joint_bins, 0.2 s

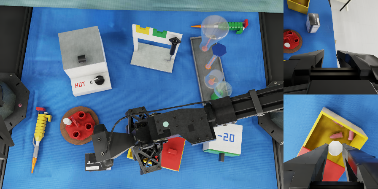R joints 14 20 -5 2 62 -3, -122 13 137, -7 21 -98, 96 28 -1, 16. L joints -39 -50 42 -2 58 -39, -152 282 279, -42 -49 -76, -90 10 42, 26. Camera -180 4 819, 27 0 -96, 3 -100 1

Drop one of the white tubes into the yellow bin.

128 129 131 128 124 127 0 128 128 128 128 128 128 97
